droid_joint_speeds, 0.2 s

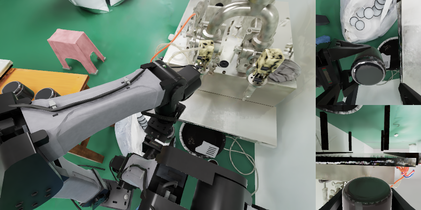R joints 77 125 66 -45 70 -75, 222 42 24, 89 -30 -35, 32 95 -1, 62. L joints -40 97 76 -70 1 -107, 231 38 104, -2 1 -100, 92 -39 -2, 91. Camera 51 -1 582, 47 15 -87, 16 -98 -8

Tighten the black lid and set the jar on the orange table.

[-0.01, -0.01, -0.01, 0.03, 0.01, -0.03, 0.50, 0.00, 0.01, 0.01, 0.00, 0.00, 0.00, 0.00]
